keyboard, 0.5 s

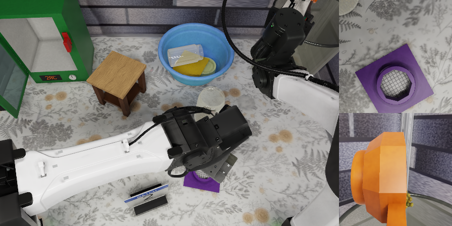R 337 376 518, 65 -13 75, 75 -5 -66, 15. L 101 560 200, 29 92 25, 77 -7 -63, 88. Camera 709, 1 87 49, 100 -2 0

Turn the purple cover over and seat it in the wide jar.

R> s1 i10 q2 j12 x15 L> d9 f25 s13 k1 q1 j1
